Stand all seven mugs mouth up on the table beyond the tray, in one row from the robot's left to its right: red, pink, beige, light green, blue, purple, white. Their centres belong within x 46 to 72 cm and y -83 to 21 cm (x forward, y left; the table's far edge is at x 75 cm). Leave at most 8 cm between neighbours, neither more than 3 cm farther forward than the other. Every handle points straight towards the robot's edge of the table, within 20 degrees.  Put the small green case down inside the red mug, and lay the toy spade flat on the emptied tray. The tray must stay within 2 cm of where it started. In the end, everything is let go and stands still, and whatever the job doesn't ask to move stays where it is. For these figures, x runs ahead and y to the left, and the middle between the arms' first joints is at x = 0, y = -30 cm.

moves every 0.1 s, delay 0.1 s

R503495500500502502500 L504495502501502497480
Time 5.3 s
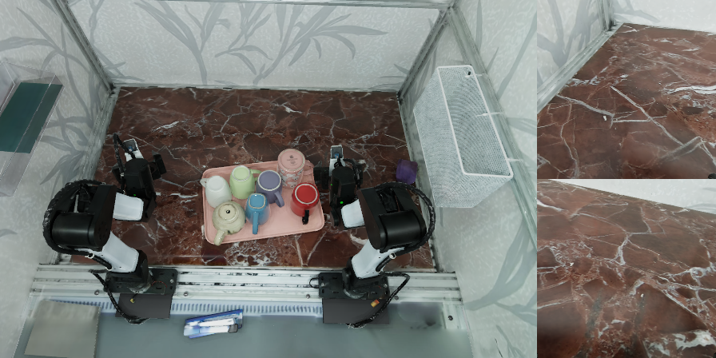C563 R557727385512533594597477496096 L398724383461532586592507539096

R505489500499504505500 L508490504501503493480
R508479502498507509500 L516479507502506487487
R510468505499510512500 L522468510504508481500
R508464508497512514500 L527462511503510477500
R506469507494513514500 L531465508501511475500
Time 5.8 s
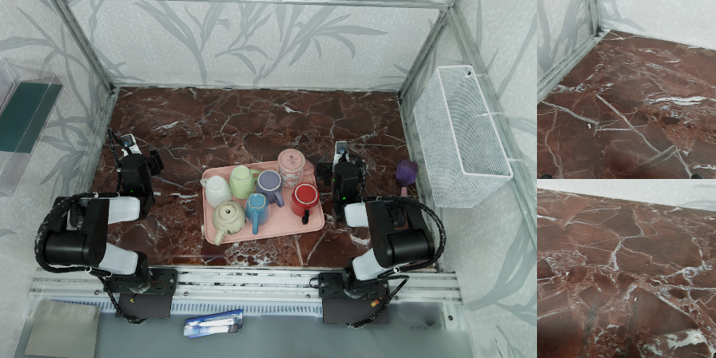C563 R559718387515535593598486489096 L402714385471532590594492533077

R503475505489514513500 L533469504497512474500
R501479503487515512500 L534471501495513473500
R494479500486515511500 L534468498495513472500
R489479497485514511500 L535465496495513472500
R486480493485513509500 L533464494495513473500
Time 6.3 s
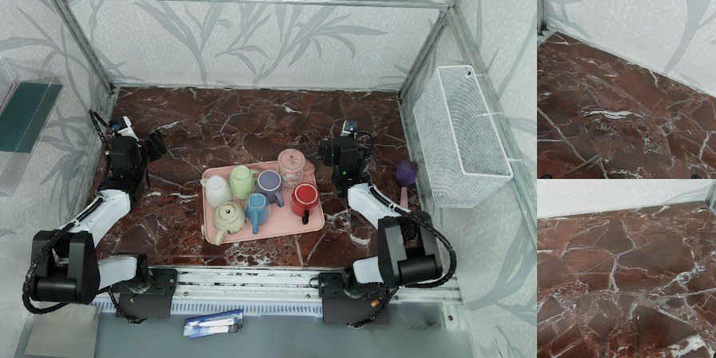C563 R557706392521547586597500476096 L414698387495536593591463519077

R485482491486513507500 L531464493495512475500
R488492489487511505500 L524472492495509480500
R484497486486511503500 L523471491495509480500
R481496483485511503500 L524467491496509480500
R482492486488510502500 L520469493498507483500
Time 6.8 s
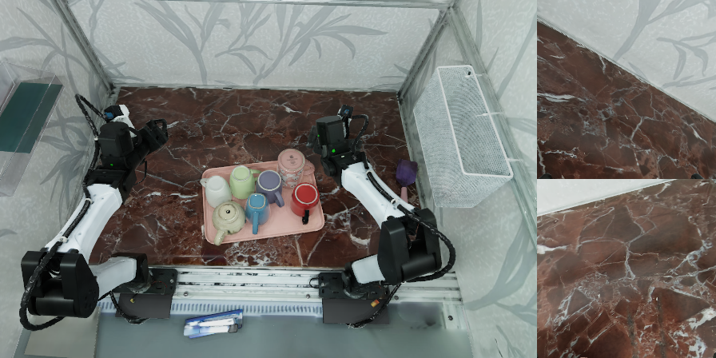C563 R549700391524561576594504467096 L423686386516539591580442512077

R479490483489510502500 L517470493499506485500
R478493478488510502500 L514475493499506487500
R478495478488508501500 L512478494499505490500
R476496475488508501500 L508481495500504493500
R476497472488508501500 L504485496501502496500
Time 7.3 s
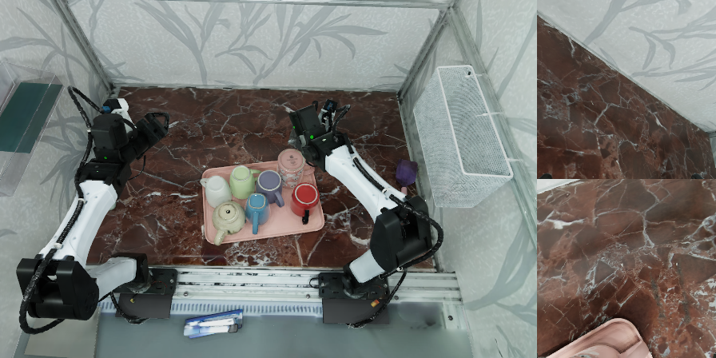C563 R536696386524571566592505461096 L427679384526539588572431509077

R473496471487508501500 L502487497501501497500
R472497469486507501500 L501487498
R473499467485508501500 L500486498503501499500
R473502466484507502500 L500485499503501499500
R483503472487506501500 L500485499503501499500
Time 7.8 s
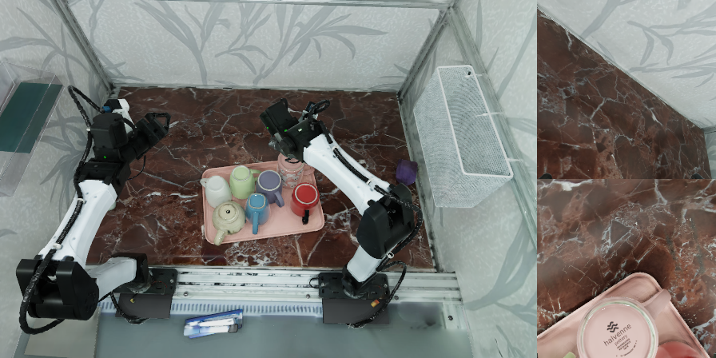C563 R521695378523581554590504456096 L428680384527540588571430510077

R488508476487506500500 L500485499503500499500
R491512480487506500500 L500485499504500499500
R487513483488505500500 L500485499504500499500
R487512484489503500500 L500485499504500500500
R492507487492502500500 L500485499504500500500
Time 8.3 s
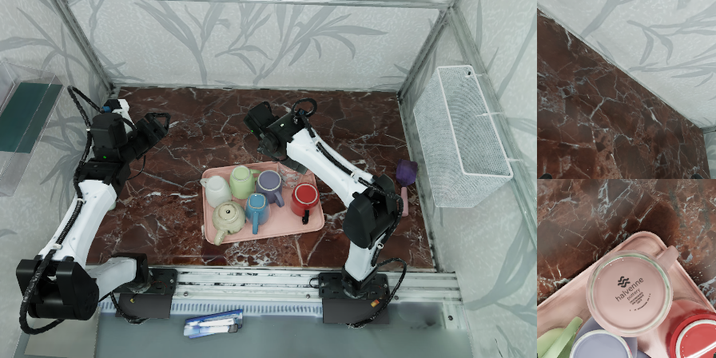C563 R515700373523588541587500451096 L428680384528540587570430510077

R498505491495502499500 L500485500503500500500
R501505495497502499500 L500486500503500500500
R502506497 L500486500503500500500
R503509499 L500486500503500500500
R504512500498500497500 L500486500503500500500
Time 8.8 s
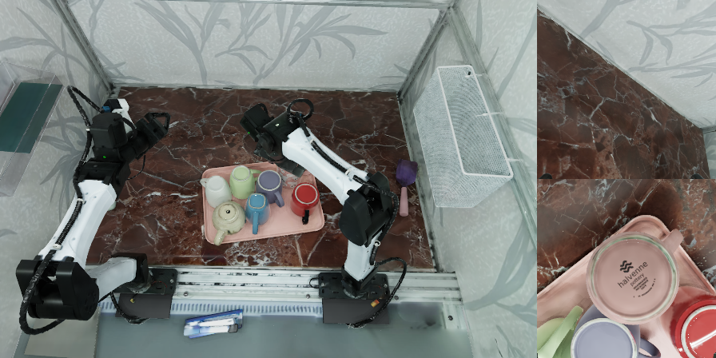C563 R514701372522590538587500450096 L428680384528540588570430510077

R505514500498500497500 L500486500503500500500
R504511500498500497500 L500486500504500500500
R504508500498500497500 L500486500504500500500
R504505499 L500488499503500500500
R504504498498500497500 L500488500503500500500
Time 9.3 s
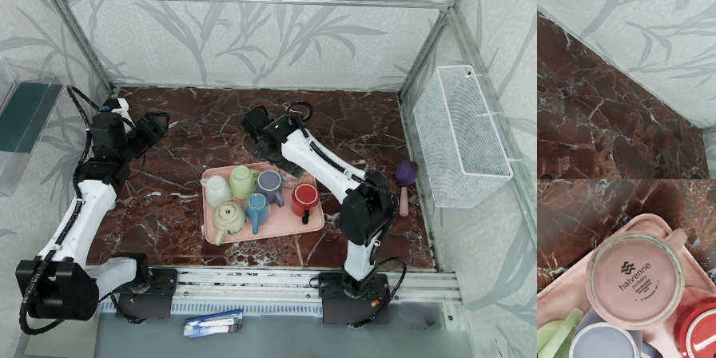C563 R514703372522590538587500450096 L428679384528539588570430510077

R504504498498500497500 L500489500503500500500
R504504498498500497500 L500489500503500500500
R504504498498500497500 L500490499
R504505498498500497500 L500489499
R504504498498500497500 L500489499
R504504498498500497500 L500490500
R504503498498500497500 L500490500
R504503498498500497500 L500490500
R504503498 L500490500
R504502498 L500490500
R504502497 L500490500
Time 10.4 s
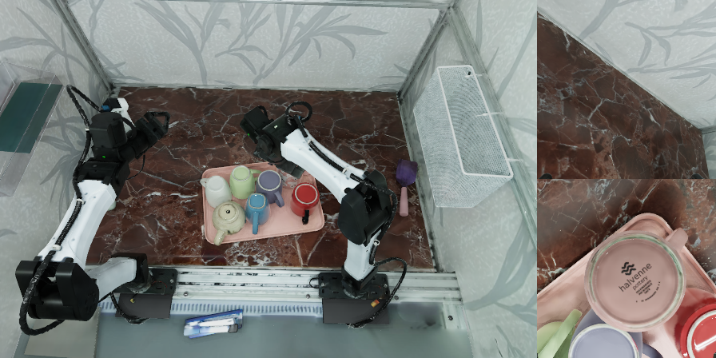C563 R514704372523590538587499450096 L428679384528539588570430509077

R504501498 L500491499
R504501498 L500493499
R504501498 L500497499
R504501498
R504501498
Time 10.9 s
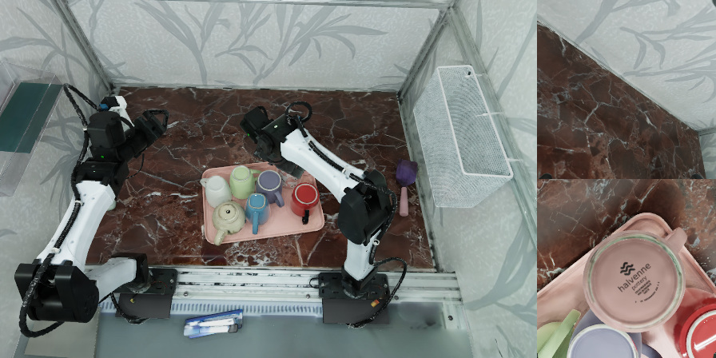C563 R514704372523590537586499450096 L428676383528537589570429508077

R504501498
R504501498
R503501498
R503500498
R502500498
R502500499
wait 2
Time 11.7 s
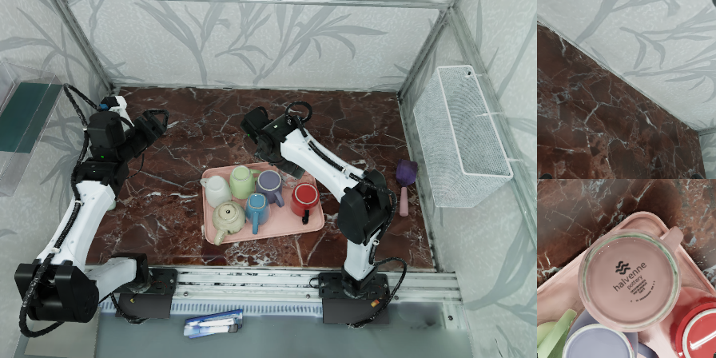C563 R515705372524590536586497450096 L428676383528537589570429508077

R504509502
R507519504
R510530508
R509533514
R505531518504499502500
R501528519504498503500
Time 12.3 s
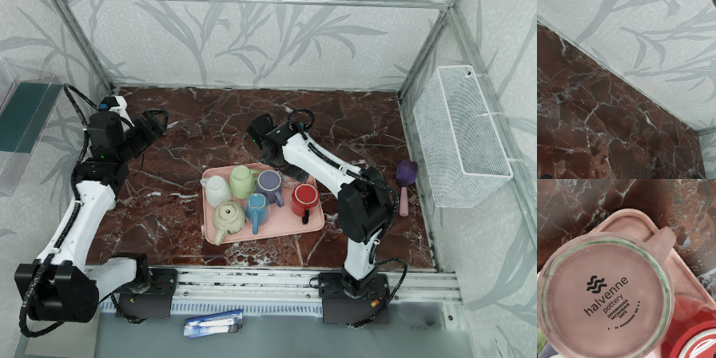C563 R520716373527590534586494449096 L428676383528537589570429508077

R499524516504498502500
R500522513
R501519510
R500514510
R500511509
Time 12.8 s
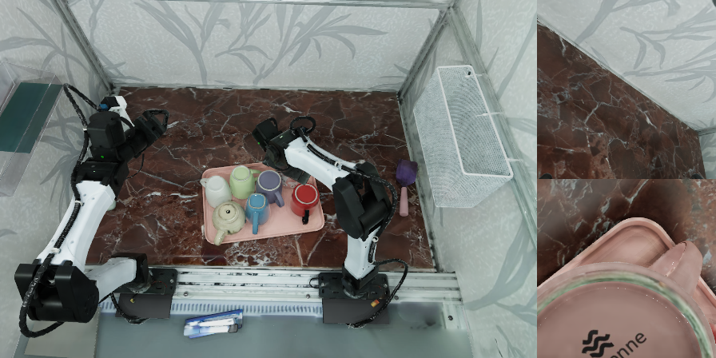C563 R521724377525590536586496449096 L428676383528537589570429508077

R499508507
R499508506
R500508505
R500510505
R501510505
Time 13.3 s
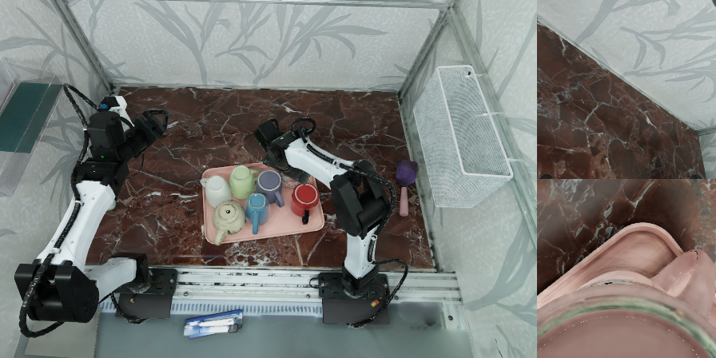C563 R522727379525590536586497449096 L428676383528537589570429508077

R500507504
R499504503
R499502502
R499502502
R499502502
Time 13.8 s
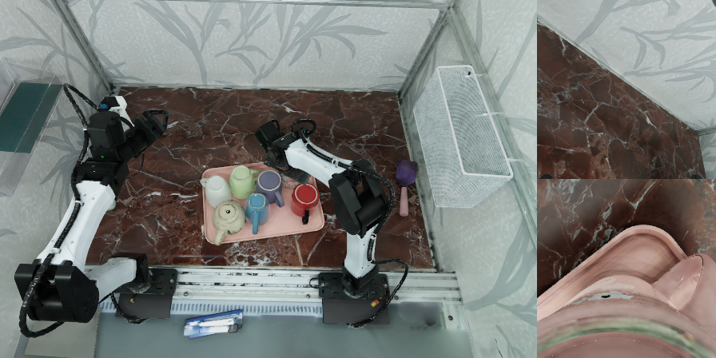C563 R522728380525590537586497450096 L428676383528537589570429508077

R499502502
R499502501
R499502501
R499502501
R499502501
R499502501
R499502501
R499502501
R500502501
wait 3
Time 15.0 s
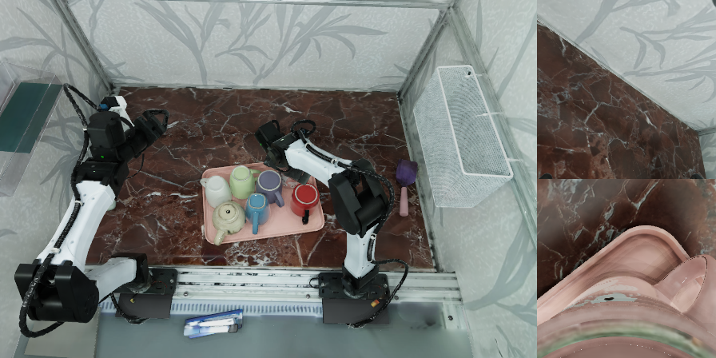C563 R521729380524590537587497450096 L428676383528537589570429508077

hold
R500500500500500500460
R500500500500500500460
R501500499499500500460
R501500499499500500460
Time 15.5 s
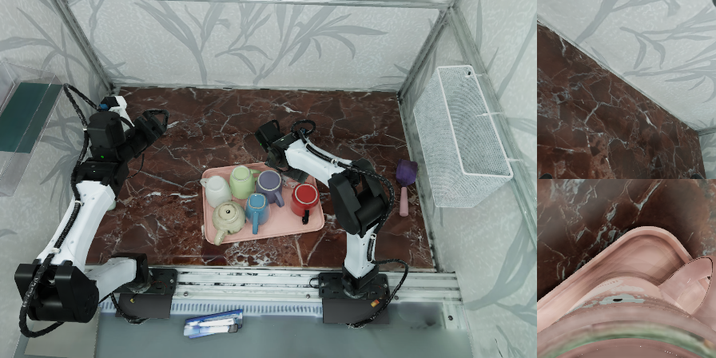C563 R521729380524590537587498450086 L428676383528537589570429508077

R501500499499500500460
R501490501501500500490 L501499500499501499500
R500479503 L502499500
R499466507505497500490 L504498499498502499500
R496453512509493500490 L505497499498503498500
R490445520517487500490 L507497498497504498500
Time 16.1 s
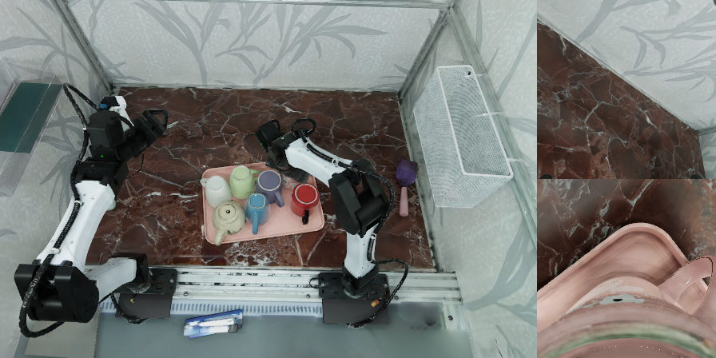C563 R522728379525590535588494452086 L428676383528538588570429508077

R487437526523483501490 L509498498496505497500
R486433528527479501490 L511499497494505497500
R484435528529478500490 L511500497493506496500
R484442524528477498490 L512502497492506496500
R483445524528477497490 L513503496492507496500
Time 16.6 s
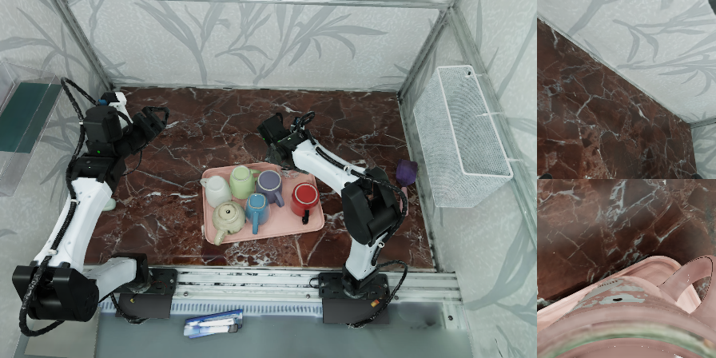C563 R519717383516583553597498475086 L430672382533540586568427507077

R482444524529477498490 L514504495491507496500
R481439525531478499490 L516503494491508495500
R480434526533478500490 L517502493491508495500
R478431526534479500490 L518502493491508495500
R478429526534479501490 L518502492490508495500
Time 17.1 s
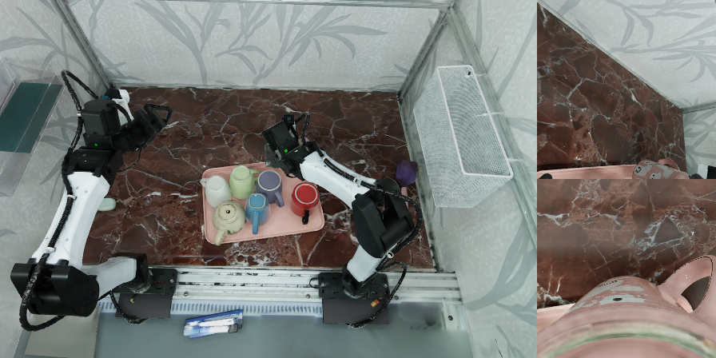C563 R516712385504573568600491504086 L434670380540544580565425509077

R477428525535479501490 L517503492490508495500
R480433522530485504490 L513505494492507496500
R479431520531485505490 L514505494492507496500
R477429520532483506490 L515504494491507496500
R477427518534480505490 L516501493491507496500
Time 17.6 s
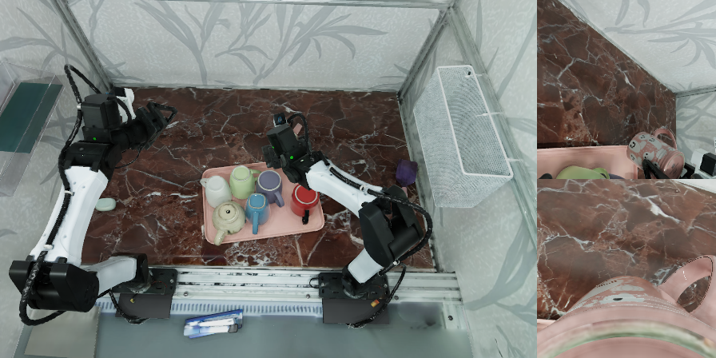C563 R513707387493561579595480524086 L437669379547548574563423511077

R479429518530485508490 L514502494493506497500
R481430517527490510490 L510506495494505497500
R481427517529489510490 L511506495493505497500
R481426515532486509490 L513504495493506496500
R483429513529488509490 L511503496494505497500
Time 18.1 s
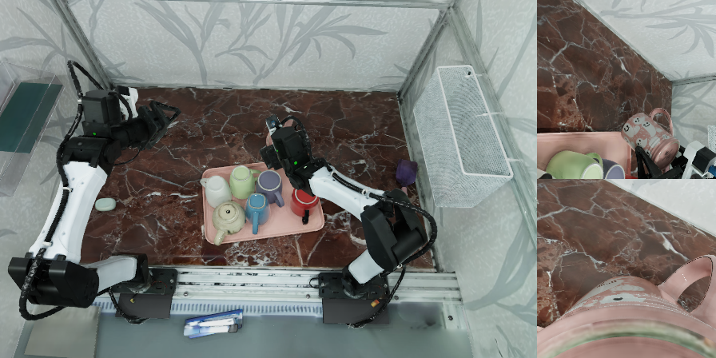C563 R509705388481552584588471538086 L440668377551551570561422512077

R484429513526492511490 L510504497495505497500
R485428512523495513490 L507505498496504498500
R484425512527491512490 L510504497495505497500
R486428511526492513490 L509503497495504498500
R486429510525493513490 L508502498496504498500
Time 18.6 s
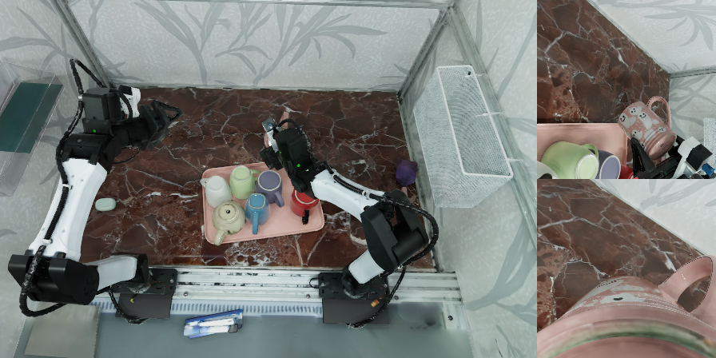C563 R507703389475546585583465544086 L441667376554552567560421513077

R485425510528491512490 L510502497495505497500
R485425510527492512490 L510504497495504498500
R486427509525493513490 L509505498495504498500
R489428508523496514490 L507505498496503498500
R486425508527492512490 L509503497495504497500
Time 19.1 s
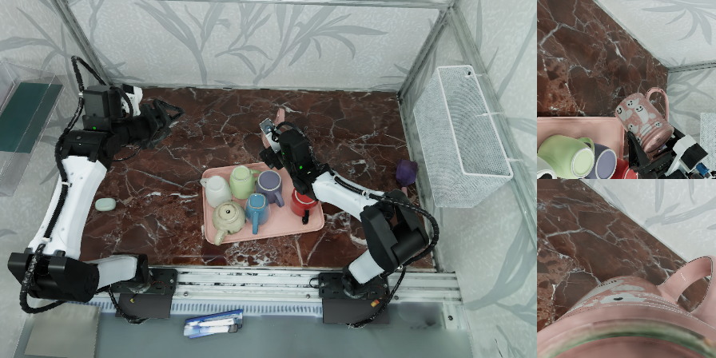C563 R506702390470542586579460547086 L443667375556552564559421513077

R487427507526492512490 L508503498495504498500
R488428507525494513490 L508503498496504498500
R489428507523496514490 L507505499497503498500
R486425506528491512490 L510505496495505497500
R488427506527492512490 L509504497495505498500
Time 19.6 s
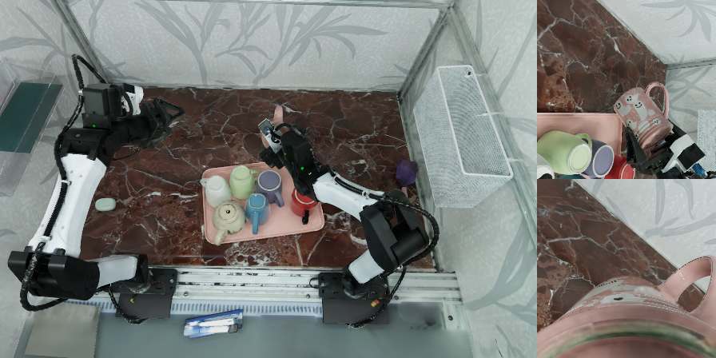C563 R505701390466537586575456549086 L443666375557553563559420514077

R488428506525493513490 L509504497495504498500
R489429506523495514490 L507505498497503499500
R486425505528491512490 L510504496495505498500
R487427505527492512490 L509504497495504498500
R485425504531488509490 L511502496494506497500
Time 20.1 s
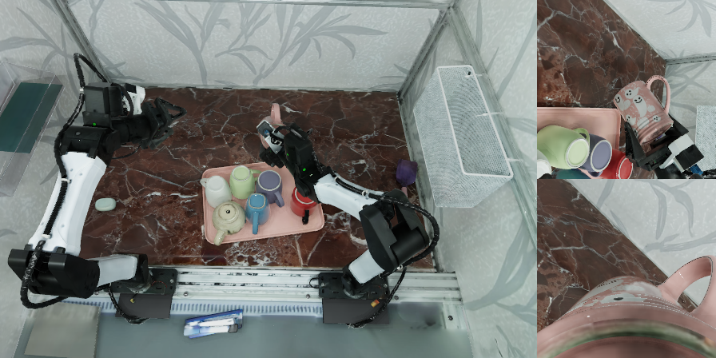C563 R504699390460532586570450551086 L444665375559554560558420515077

R486427504528490510490 L510504496495505497500
R484426503532487508490 L512503495493506496500
R483426501535485507490 L513503494492507496500
R481427499538482504490 L515502493491508495500
R480428498540481503490 L516502492490508495500
